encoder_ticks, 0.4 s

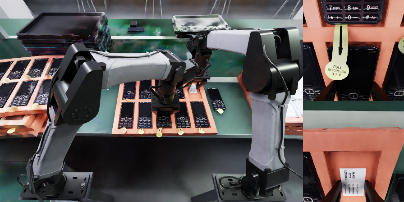R joints 15 128 104 -65 1 14, 417 -194 29, 0 0 -100, 2 -100 0, 37. L joints -54 130 109 -69 0 -56, 261 -45 40, 0 1 -100, 2 -100 -1, 55. Camera -64 0 537, 61 1 -79, 1 -100 0
2222,3505,3234,1305,2054,2206,37,1434,3523,3293,1259,2048,1416,55

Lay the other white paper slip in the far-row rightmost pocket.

2221,3506,3236,1297,2054,2205,22,1434,3523,3294,1256,2048,1416,44
